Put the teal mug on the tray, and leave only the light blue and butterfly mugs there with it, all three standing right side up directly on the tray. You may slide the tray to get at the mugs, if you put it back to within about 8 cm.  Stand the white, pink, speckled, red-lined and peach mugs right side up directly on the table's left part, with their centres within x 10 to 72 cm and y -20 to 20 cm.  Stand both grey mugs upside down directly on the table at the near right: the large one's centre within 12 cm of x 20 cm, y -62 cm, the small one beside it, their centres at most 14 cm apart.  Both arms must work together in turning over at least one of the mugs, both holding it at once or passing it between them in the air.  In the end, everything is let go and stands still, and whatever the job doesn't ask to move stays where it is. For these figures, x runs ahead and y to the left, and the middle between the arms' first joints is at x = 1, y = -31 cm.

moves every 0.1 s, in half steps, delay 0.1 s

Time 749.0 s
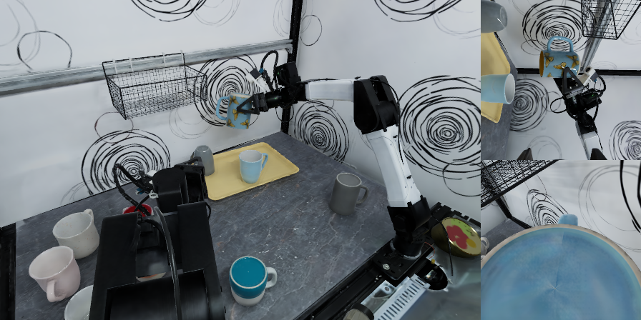C533 R500589476404527506515533593085 L475594391512499599498400499041

R493398386436548570490
R491420385432550573490
R495428394431554576490
R500430405431558578490
R503430410430562582490
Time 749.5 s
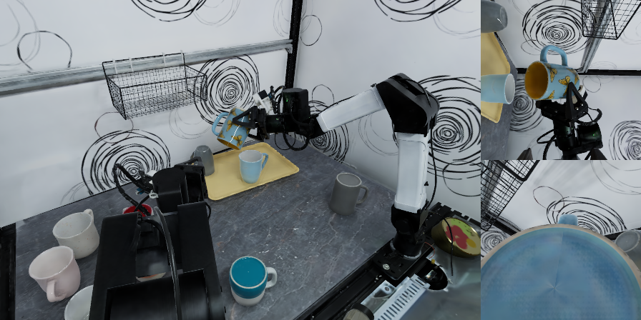C533 R497596447404515523526577558085 L475594391512499599498400499041

R501450415432562580490
R498468420431562578490
R496476437440556569490
R493484456446552564490
R492474484464540553490
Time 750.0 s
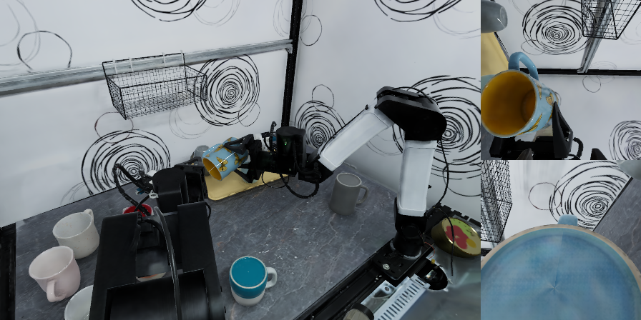C533 R491606420410510543516598512085 L475594391512499599498400499041

R491464496478528543490
R501450510492520531490
R505442513502512524490
R506436515506510523490
R505436513507508521490
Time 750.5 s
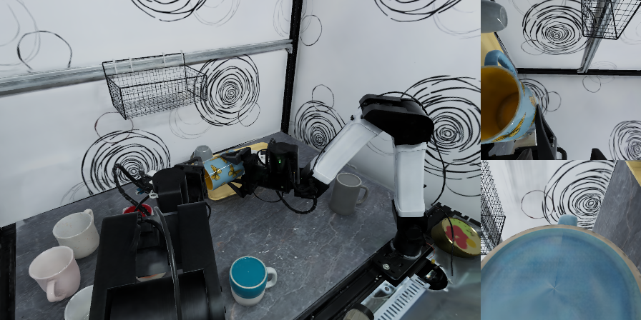C533 R489612416414510550511599497085 L475594391512499599498400499041

R505436513508508523490
R504436514508508523490
R503436512508508523490
R503436512507508521490
R505440511506508521490
R503446510505508517490
R502452506504504515490
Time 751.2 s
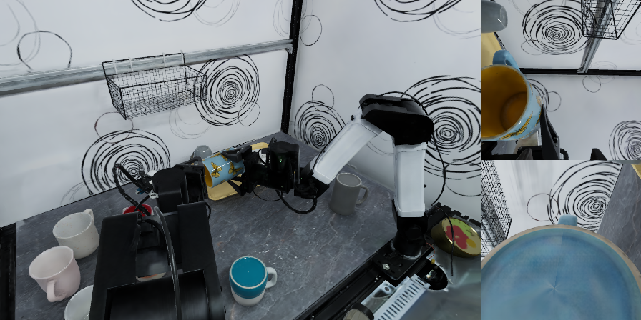C533 R489610417415507552507600498085 L475594391512499599498400499041

R501460504503502512490
R500470500502500508490
R499484498
R498498499
R498508501
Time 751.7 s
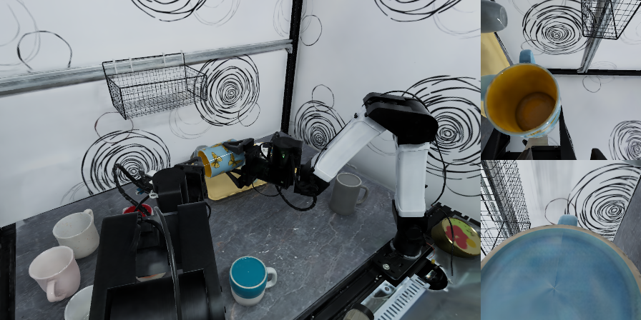C533 R489603418416500554500600500085 L475594391512499599498400499041

R498510501
R498510499
R498510499
R499510498
R499510498
R499510498
R500508500
R500508500
R500506500
